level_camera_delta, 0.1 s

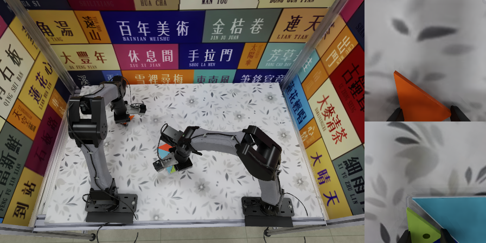R -18 884 296, -23 97 -13, -43 2 90, 32. L -273 893 532, 0 100 1, 20 1 -98, 49. Camera 906, 1 86 51, 100 -1 0

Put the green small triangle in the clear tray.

R500498500500500499494 L500500500500500500494
